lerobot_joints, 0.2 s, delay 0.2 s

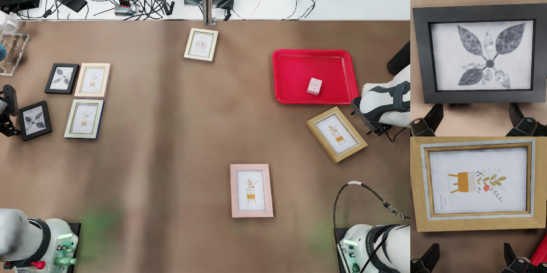R joints 6 12 -12 -148 6 160 -129, 437 -587 37, 0 0 -100, 88 47 0, 89. L joints 9 24 17 -135 -20 158 112, 433 781 9, 0 0 -100, -92 -39 0, 89. Camera 10 -22 973, 36 3 -93, 2 -100 -3
{"right_j1.pos": 6.1, "right_j2.pos": 11.7, "right_j3.pos": -12.0, "right_j4.pos": -148.5, "right_j5.pos": 6.3, "right_j6.pos": 160.1, "right_j7.pos": -129.5, "right_grip.pos": 100, "left_j1.pos": 9.1, "left_j2.pos": 24.0, "left_j3.pos": 17.0, "left_j4.pos": -135.4, "left_j5.pos": -20.3, "left_j6.pos": 158.1, "left_j7.pos": 111.7, "left_grip.pos": 100}

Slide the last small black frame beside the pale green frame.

{"right_j1.pos": 6.1, "right_j2.pos": 11.7, "right_j3.pos": -12.0, "right_j4.pos": -148.5, "right_j5.pos": 6.3, "right_j6.pos": 160.1, "right_j7.pos": -129.5, "right_grip.pos": 100, "left_j1.pos": 7.9, "left_j2.pos": 24.6, "left_j3.pos": 15.1, "left_j4.pos": -134.0, "left_j5.pos": -17.4, "left_j6.pos": 157.4, "left_j7.pos": 115.8, "left_grip.pos": 100}
